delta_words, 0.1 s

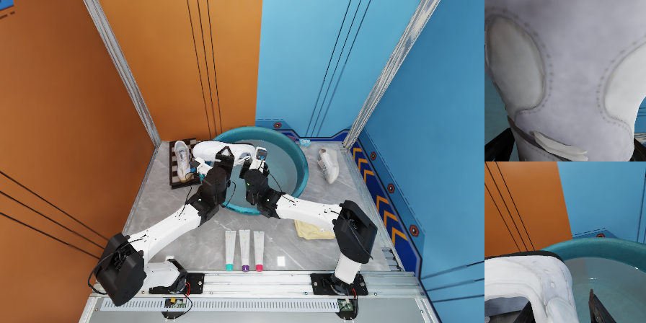R 45 609 521, 4 6 100, 97 22 -5, 49. L -67 585 505, 9 8 99, 21 -98 6, 94. Camera 882, 0 77 64, 100 0 0

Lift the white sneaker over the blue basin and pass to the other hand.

R left 3 near 1 tipaway 0 close 43 L right 0 tipaway 0 close 41
